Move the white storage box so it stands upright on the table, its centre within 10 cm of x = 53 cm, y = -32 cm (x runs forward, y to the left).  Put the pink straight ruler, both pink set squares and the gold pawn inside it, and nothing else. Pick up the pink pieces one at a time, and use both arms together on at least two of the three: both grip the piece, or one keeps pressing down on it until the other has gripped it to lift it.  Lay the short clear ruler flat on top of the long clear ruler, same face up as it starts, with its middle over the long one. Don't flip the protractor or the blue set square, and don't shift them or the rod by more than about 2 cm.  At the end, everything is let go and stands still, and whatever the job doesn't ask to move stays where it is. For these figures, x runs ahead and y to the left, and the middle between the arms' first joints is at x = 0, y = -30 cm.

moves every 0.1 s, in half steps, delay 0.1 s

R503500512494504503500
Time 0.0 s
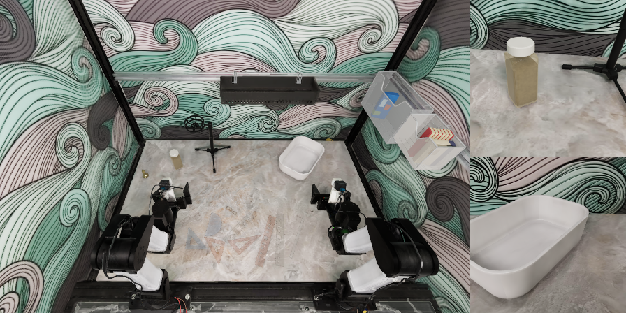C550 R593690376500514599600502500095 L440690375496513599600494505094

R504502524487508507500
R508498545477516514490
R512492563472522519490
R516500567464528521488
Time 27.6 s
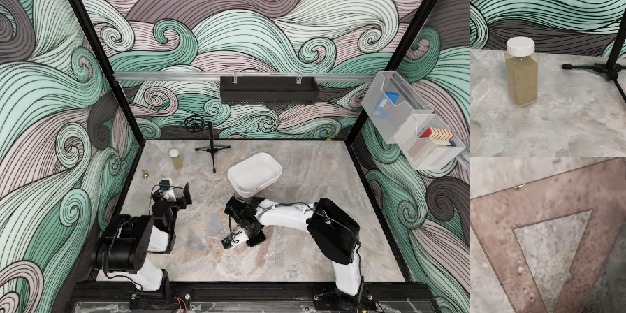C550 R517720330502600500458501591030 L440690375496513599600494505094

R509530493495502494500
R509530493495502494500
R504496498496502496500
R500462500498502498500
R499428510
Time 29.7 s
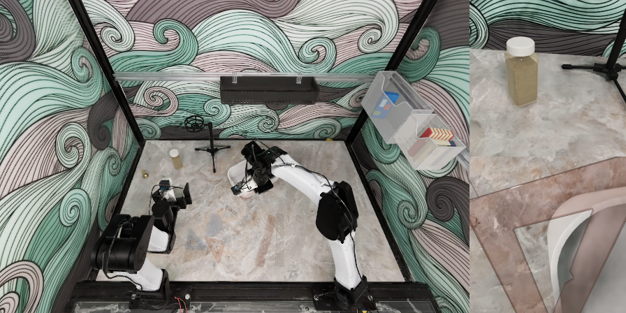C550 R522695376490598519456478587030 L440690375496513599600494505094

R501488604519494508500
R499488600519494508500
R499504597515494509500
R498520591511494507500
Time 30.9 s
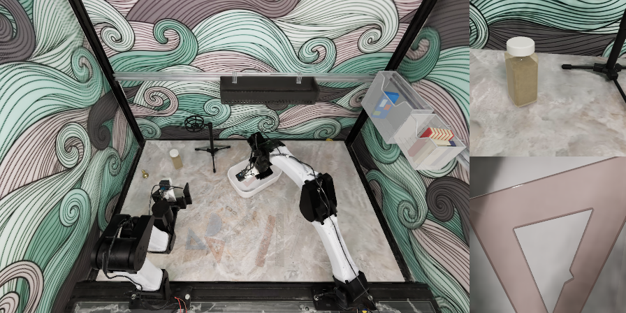C550 R525709400489597523453475585030 L440690375496513599600494505094

R491522513
R493524511
R493522511500500502500
R495520510
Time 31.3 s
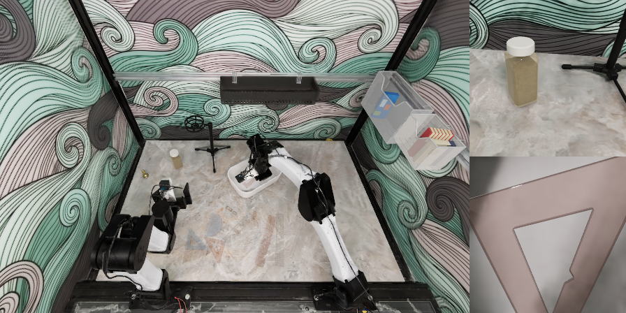C550 R525712401489597522453476585030 L440690375496513599600494505094

R495524509498500500500
R495524509
R495516509
R495506509
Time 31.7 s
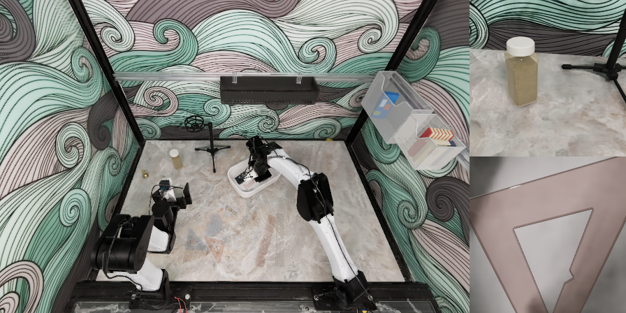C550 R525715401490597520452478585030 L440690375496513599600494505094

R495498510
R495498510
R495496510
R495498510
R495498510
R495498510
R495498510
R495496510
R495498509
R495498507
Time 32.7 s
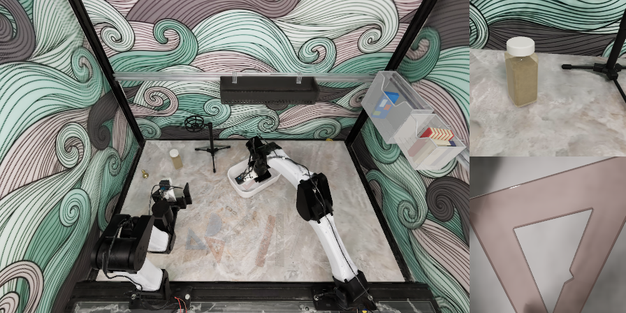C550 R525716401490597520452478585030 L440690375496513599600494505094

R494498505
R496498504
R496498504
R496498504
R496500504
R496498504
R496500504
R496500504
R496498504
R496500504
R496500504
R496500504
R496500504
R496498504500500502514
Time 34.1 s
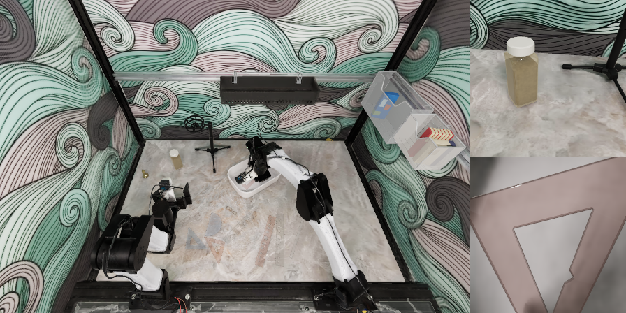C550 R525716401490597521452477585030 L440690375496513599600494505094

R494498503500500502514
R496498502500500502508
hold
R500498498
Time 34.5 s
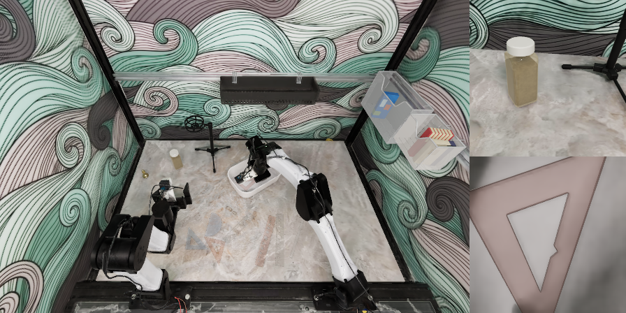C550 R524715402489597521452476585043 L440690375496513599600494505094

hold
R503470492
R509440483
R512412477502500502500
R510416481
R510394477506500503500
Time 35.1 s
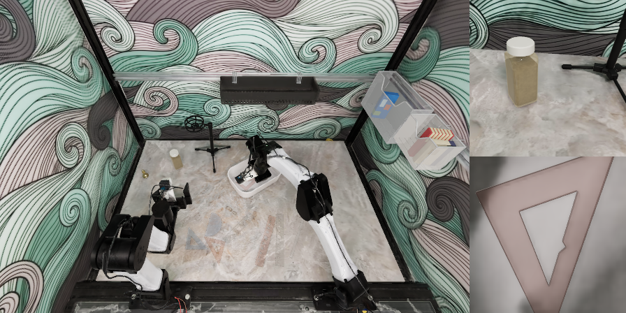C550 R525713400490598519452478585043 L440690375496513599600494505094

R510380473509500505500
R511372467509500505500
R510392475509500505500
R500414460505514506500
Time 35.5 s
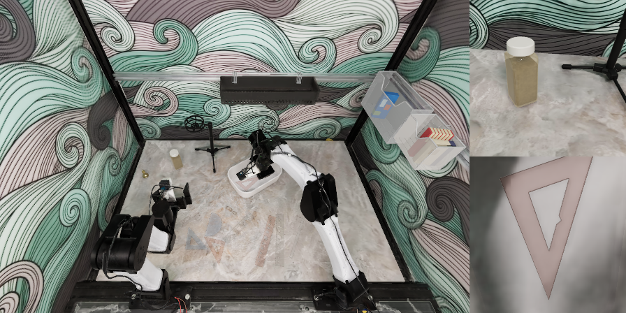C550 R526702398489597521452476585043 L440690375496513599600494505094

R489436447498530504500
R477458426494542505500
R470470416494550503500
R472476416494556503500 L505504491494504497495
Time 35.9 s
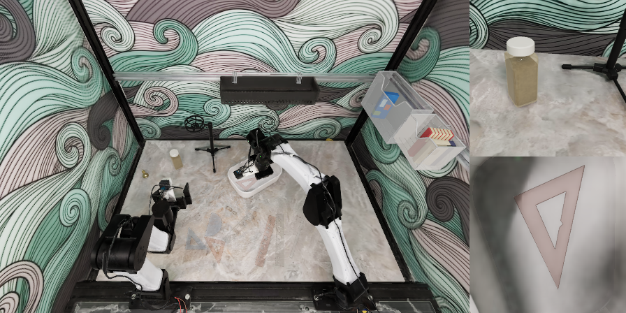C550 R523697391490597521462477590043 L440690375496513599600494505094

R476472428498562504500 L511508485485508493495
R478472432501564506500 L520514472475514488490
R482474431501564506500 L531526461464522483492
R478472432503564506500 L534546453454524482488
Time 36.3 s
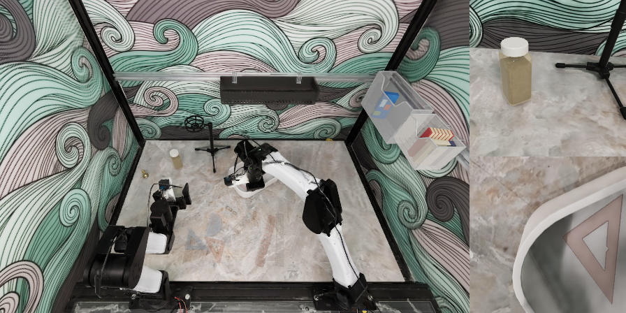C550 R517698378495598517485483597043 L442688373500516599600492502085

R474472434503564506500 L536562449444526481492
R474474434503566506500 L538566448440528479488
R480476430501566506500 L538558448442528477492
R483478427498566504500 L541552446444528477488
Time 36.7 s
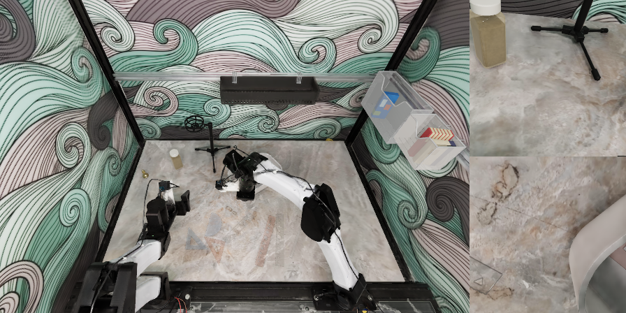C550 R510699367498599516511485598043 L446691366513534593598484493070

R485476427498564504500 L543550442444528477491
R484474429498564504505 L543544442446528477488
R485476427498564504505 L541536440448528475492
R485478425496564504500 L543530440450528474488
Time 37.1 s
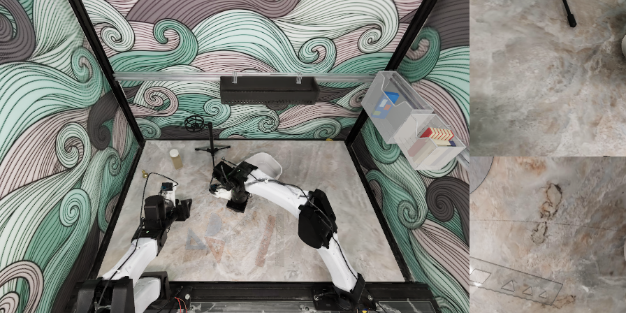C550 R504700355500599513537488592046 L451697360528554580595472486055

R485480425496564504500 L543526438452530476491
R483482425496564502500 L545524438452530476488
R483484425496564502500 L543526438452530476492
R481486423494564503500 L542524436452530476488
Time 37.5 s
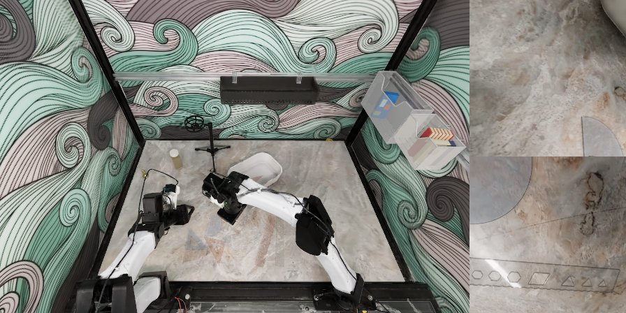C550 R499700344502599510560491579047 L456701352542566562589458484040

R477490426494564505500 L542520436454530476492
R476492428494564505500 L542516436456532476488
R474494428494564503500 L542514436456530476491
R472498428492564503500 L542512436456530476488
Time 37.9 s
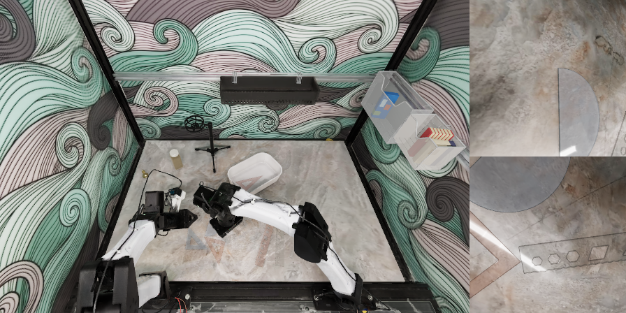C550 R494700332502600506580495560047 L461705345555573539583446484025

R472504428492564501500 L542508436456530474492
R476514432492564501500 L542506436456530474489
R481518441492560499500 L541502438459526473493
R488514461496548498500 L534496449468522479500
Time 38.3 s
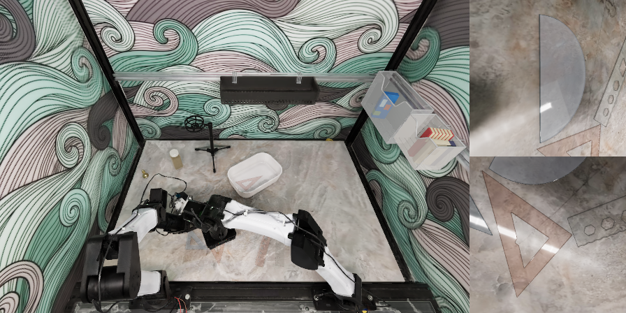C550 R488701320501600501593499537047 L465709338565574516576436487010

R494520476498534498500 L530492457474518480492
R497524488500524500500 L525490466478514482492
R499528490502516498500 L521490470480512484500
R503530490502512498500 L519488470483510485500
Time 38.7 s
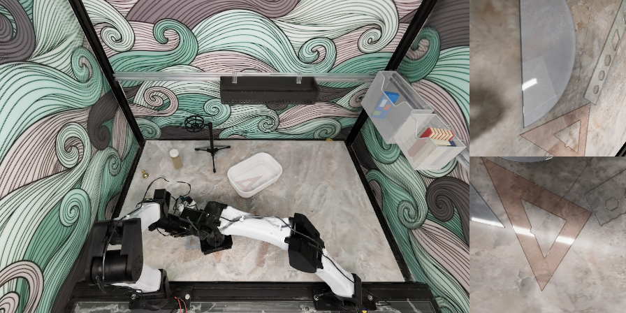C550 R486704316500600498598500522047 L468711334570571503571431488000

R501526492502510498500 L520488474485508487500
R503524492502508498500 L518486476485508487500
R503522494502508498500 L518488478485506487500
R505524493502506496500 L516488478483506487500
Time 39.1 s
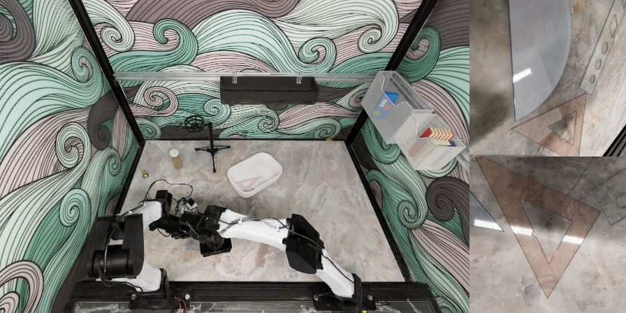C550 R485707315499600498598501519047 L469711331572570498569429489000

R505520493502506496500 L516488478485506487500
R508516495502504496500 L515486483487504489500
R510514495501504494500 L513484485489502489500
R512512497503502494500 L513484487491502491500
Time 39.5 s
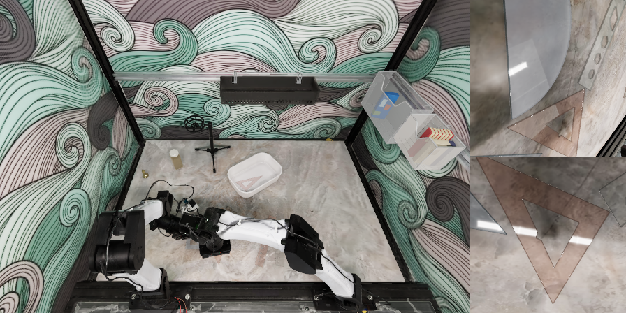C550 R484709314498600498598502517047 L470712330572569494568427490000

R512510497503502494500 L511484487491502491500
R512508497503502494500 L511484487491502491500
R512508499503502494500 L511484487491502491500
R512508499503502494500 L511484487491502491500
R514508499503502494500 L511484487491502491500
R514508499503502494500 L511484487491502491500
R512508499503502494500 L511484487491500491500
R512508499503502494500 L511484487491500491500
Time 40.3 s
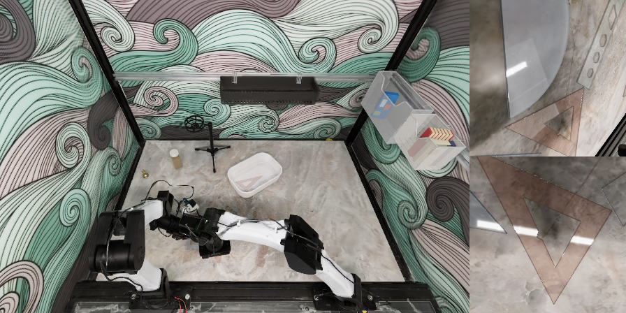C550 R484709314499600498598502517047 L470711330573568494568427490000

R514508499503502494500 L509488489491500493500
R514508499503502494500 L507488489491500493500
R512508499503502494500 L507490491491500493500
R514508499503502494500 L507490491493502495500
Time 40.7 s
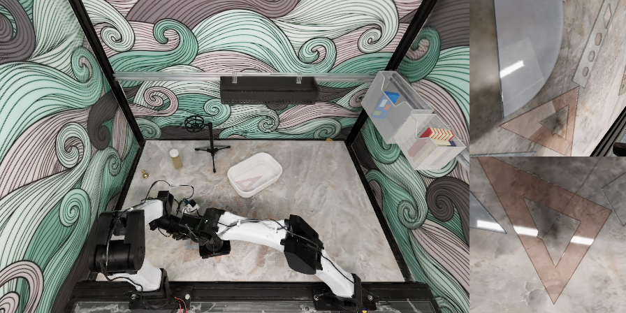C550 R484709314499600498598502517047 L470711330574567494567426490000

R514508499503502494500 L507490491493502495500
R512508499503502494500 L507490489493500495500
R512508499503502494500 L505492490491500495500
R512508499503502494500 L505492490491500495500
R512508499503502494500 L505492490491500495500
R512508499503502494500 L505492490493500495500
R514508501503502494500 L505492491493500495500
R512506503504502496500 L505492491493500495500
R508502503 L505494493494500497500
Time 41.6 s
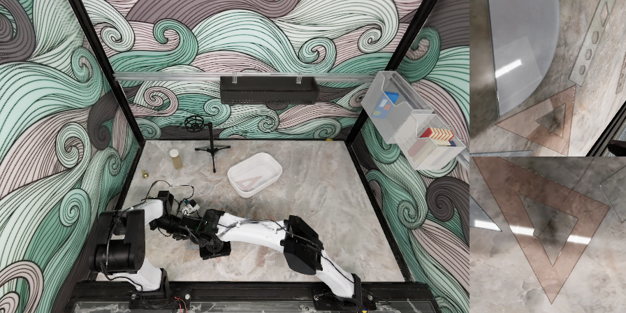C550 R485710313500600498599500517047 L471710330574567493566426491000

R505498506 L503494494496500496500
R501496506 L503494494
R501496506 L503494494496500496500
R499510506502502502505 L513504493496500496508
R497526508504504504505 L523516492496500496500
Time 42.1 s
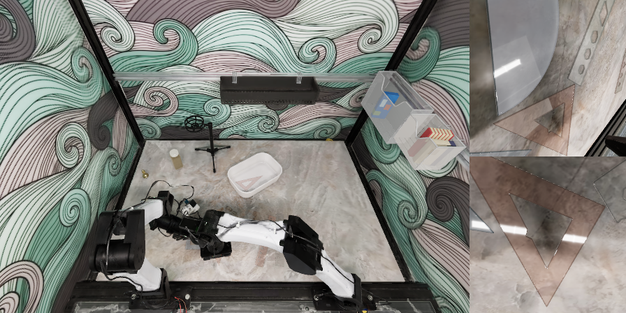C550 R485711313501600498599499517048 L471710330574567493566425491000

R499534508 L529526489496500496500
R497534508 L529534487494498497500
R491526509504502504500 L519534490494496497500
R491522509 L512530497494494497500
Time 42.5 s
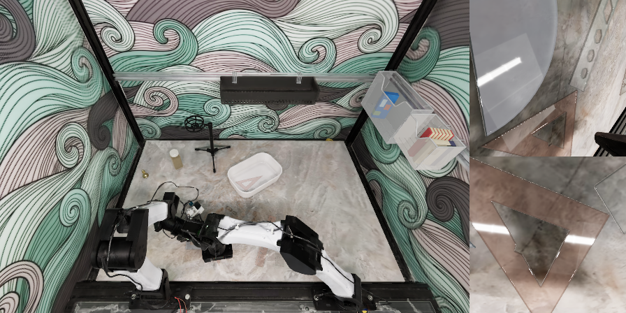C550 R486716313501600498599499515052 L474714328574566491565425489000

R493518509 L506522497496494496500
R499516508 L506516495496496498500
R499512508 L505512493496498498500
R501512506 L505510491494498497500
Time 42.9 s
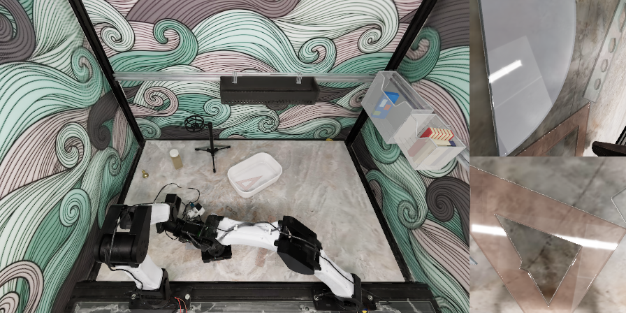C550 R485719313500600498599500515052 L475717329574566492566425489000

R501512506 L503512488492498497500
R501512506 L501512484492498497500
R503514506502500498500 L498514482490498497500
R505516506 L498514478488498497500
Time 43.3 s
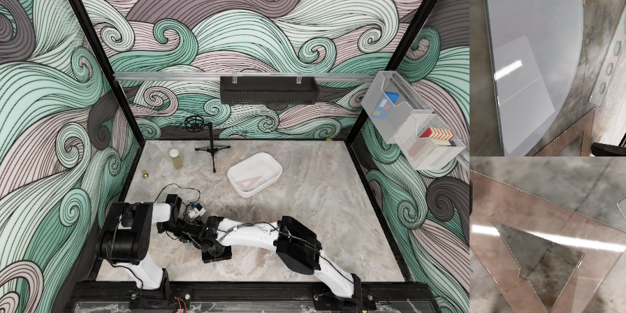C550 R485720313500600498599500515052 L475719330575566492565425490000

R507520505502500496500 L498514476486498497500
R508526503501500494500 L494516474486498499500
R512530503499500492500 L491520471484498501500
R512534503499500490500 L489522469484500503500
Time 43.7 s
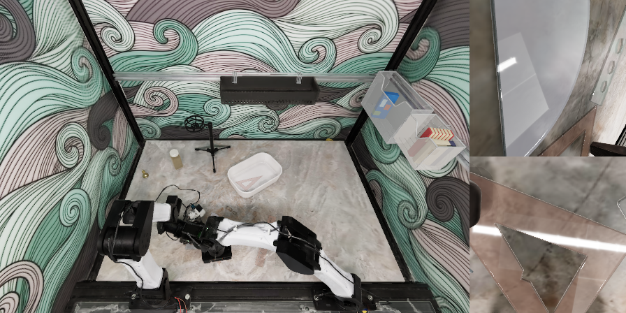C550 R485720313500600498599500515052 L476719329576564490563423493000

R512532503499500490500 L489520471486500505500
R512532503499500492500 L489520471487502507500
R510532503499500492500 L489522471487502509500
R510532503499500492500 L489522471487502509500
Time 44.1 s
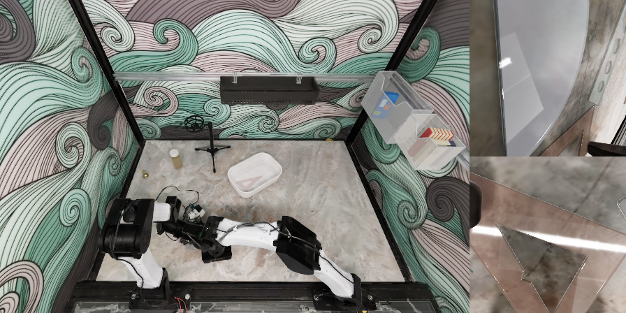C550 R485720313500600498599500515052 L476719329578562490562421494000

R512532503499500492500 L489520471487502509500
R510532503499500492500 L487520471487502509500
R510532503499500492500 L487522471487502509500
R510532503499500492500 L487520471487502509500
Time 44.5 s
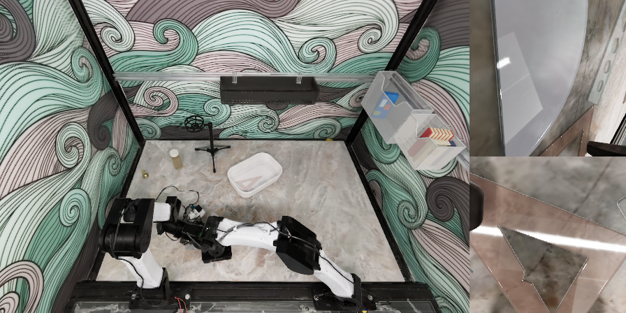C550 R485720313500600498599500515052 L476719329578561490561421494000

R510532503499500492500 L487520471487502511500
R510532503499500492500 L487522471487502511500
R510532503499500492500 L487522471487500511500
R510532503499500492495 L487520471487500511500
R510534503499500492495 L487520471487500511500
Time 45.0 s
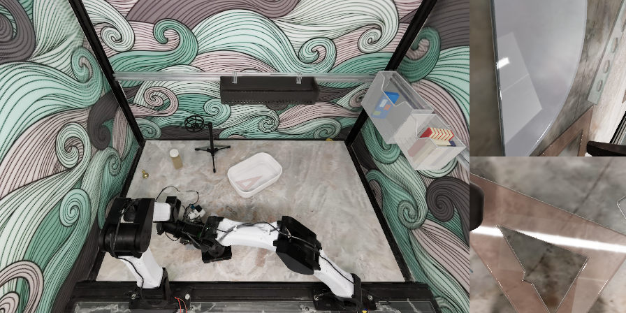C550 R485720313500600498599500515051 L476719329579561490561421493000

R510534503499500492495 L487522471487500511500
R510534503499500492495 L487522471487502511500
R512534503499500492495 L487520471487500511500
R512534503499500492495 L487520471487500511500
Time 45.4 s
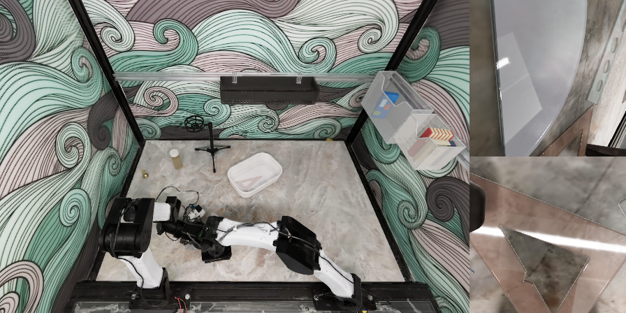C550 R485720313500600498599500515044 L476719329579561490561421493000

R512534503499500492495 L487522471487502511500
R514534503499500492495 L487522471487502511500
R514534501499500492495 L487522471487500511500
R514536501499500490495 L487520471487500511500
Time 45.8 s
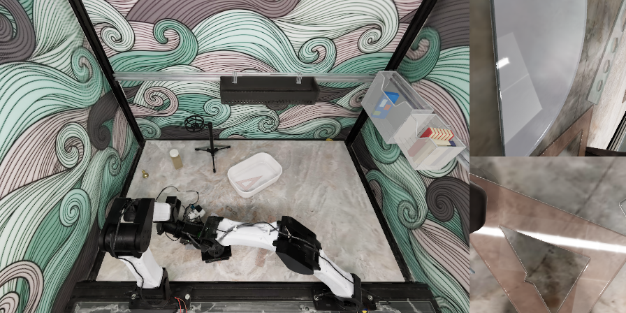C550 R485720313500600498599500515038 L476719329579561490561421493000

R514534501499500492495 L487522471487500511500
R514534503499500492495 L487522471487500511500
R514536503499500492495 L487522471487500511500
R514536503499500492495 L487522471487500511500
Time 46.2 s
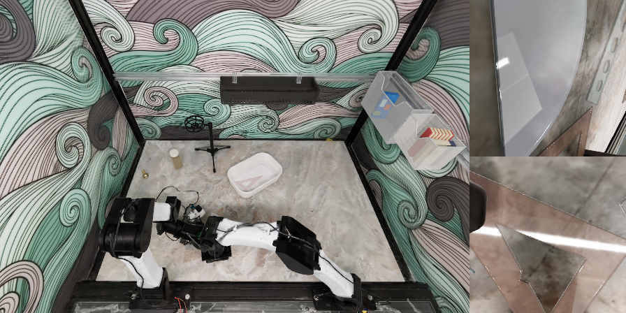C550 R485720313500600498599500515033 L476719329579561490561421493000

R514534503499500492495 L487522471487500511500
R514534501499500492495 L490520473487502511500
R514534501499500492495 L490520473487502511500
R514536501499500492508 L490518473487500511500
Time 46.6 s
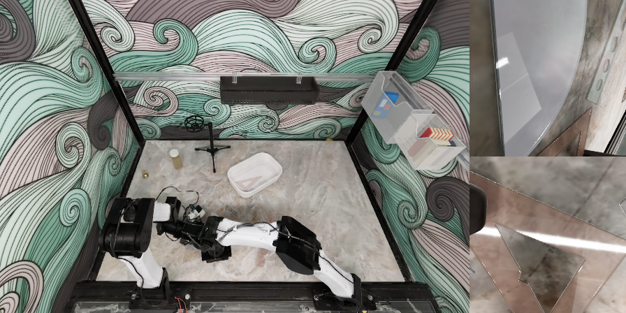C550 R485720313500600498599500515032 L476719328579561490560421494000

R514536503499500492500 L488518475487500511500
R514536503499500492500 L488520475487500511500
R514534503499500492500 L490520473487500511500
R514534503499500492500 L490520473487500511500
R514536503499500492500 L490520473487500511500
R514536501499500492500 L490492475489500511500
R514536501499500492500 L490468475489502511500
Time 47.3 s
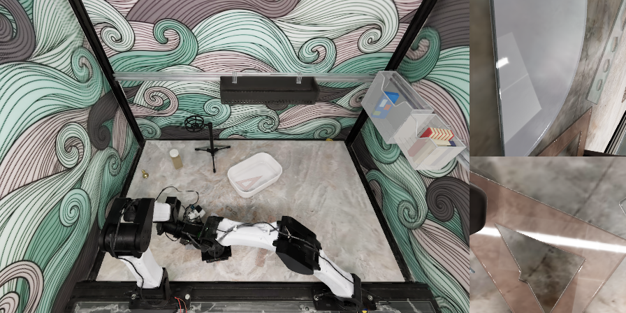C550 R485720313500600498599500515032 L476719328579561490561421494000

R506496501499500494500 L487444465495506512500
R500458502502500496500 L489428465503512510500
R503432512502496498500 L491438469515518509500
R510406523504494498500 L493456468519524510500
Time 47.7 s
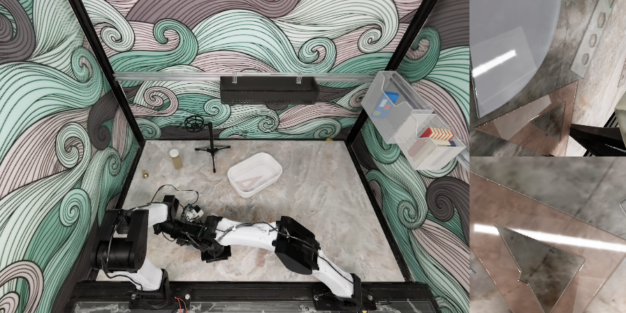C550 R485720313501600498599499515032 L474712325574566488565425491000

R516402527506492499500 L495476468517524509500
R530410546508486499500 L495482470519524508500
R546420564512482497500 L494486472521524508500
R553416580514478499500 L494486472525524508500
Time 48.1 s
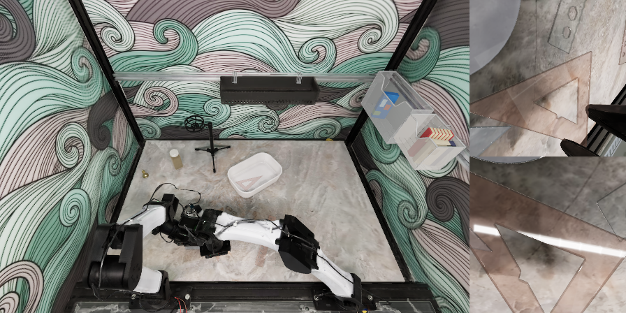C550 R486713316504600499598496519032 L473708321570570487567429477000

R538414567514482503500 L496490474519520506500
R532404565515478507500 L496494472517520507500
R532402567517474507500 L495494470517520507500
R537400575517472507500 L495494468521522506500
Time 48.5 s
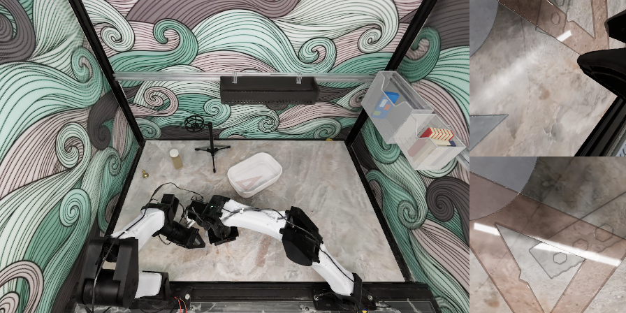C550 R493710327509600502596491526032 L473707319566574488566435463000

R532408563515478507500 L496494472516518505500
R534412571517478507500 L496494474517520507500
R537416573517474507500 L496494472517520507500
R541416581519472506500 L495494470521524508500
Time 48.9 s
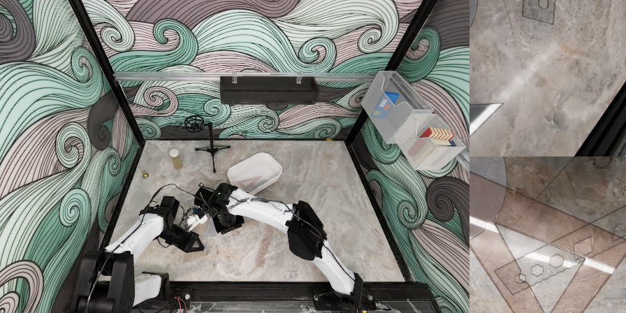C550 R498705336510599506593489535032 L472706316563577490564441451000

R534418567517476507500 L494494474517518507500
R534420571519476506500 L496496476517518507500
R533424575519474506500 L496496476517520507500
R538428583521472506500 L498496474521522508500
